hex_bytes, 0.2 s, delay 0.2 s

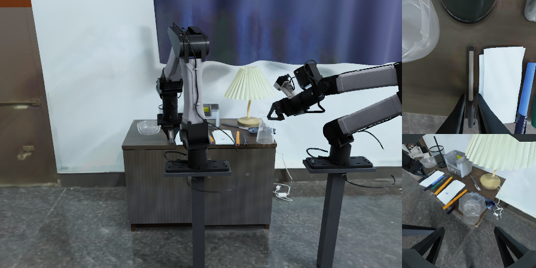R 283 389 1243, -50 58 65, 79 0 61, 92. L -122 502 1317, -3 96 28, 99 0 12, 21. Camera 691, 0 35 94, 100 1 0

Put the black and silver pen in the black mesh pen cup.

8008008008008008000007F47FF82D800800800C5D
